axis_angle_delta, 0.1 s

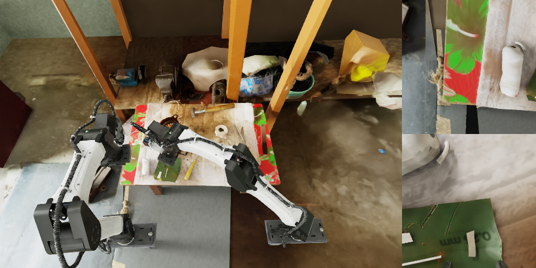R 294 169 38, 10 23 -97, 92 -39 0, 33. L 246 326 134, 17 1 -99, 6 -100 0, 14. Camera -114 24 916, 51 0 -86, -2 -100 -2

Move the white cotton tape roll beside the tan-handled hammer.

right position: 3.6 -6.5 4.7; rotation: -0.21 0.11 -0.97 10.3; gripper: 5.9
left position: 0.0 0.0 0.0; gripper: 1.3
